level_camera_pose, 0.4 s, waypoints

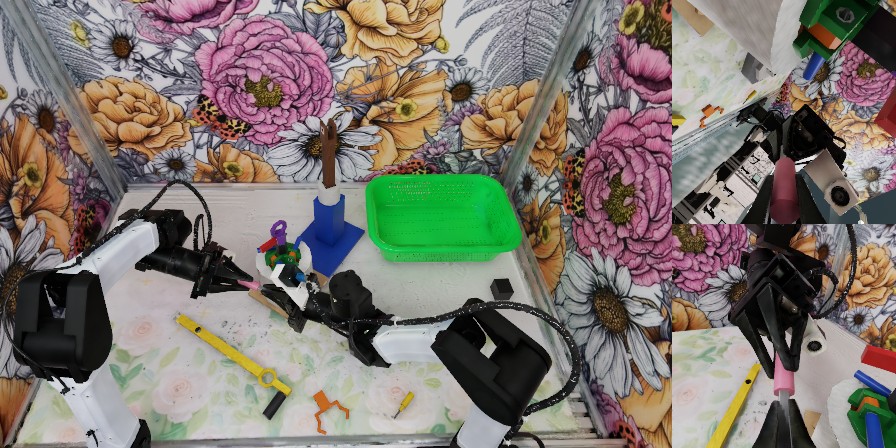R -131 696 420, -92 10 38, 37 -9 93, 7. L -177 688 435, 93 33 -14, 35 -76 55, 15. Camera 876, 0 76 65, 100 0 0
R467674355408510538537491593007 L456672359593533486535424555015

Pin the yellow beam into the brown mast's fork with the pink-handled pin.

R468674355408510537536491593026 L456672358593533485536424555000
